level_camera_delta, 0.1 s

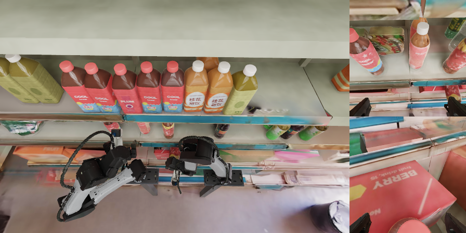R -10 1081 285, -37 86 35, -91 -41 3, 92. L -233 737 295, 5 54 84, 100 -2 -4, 93. Camera 1297, 0 86 51, 100 0 0

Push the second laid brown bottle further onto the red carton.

R497492500527522504501 L500500500
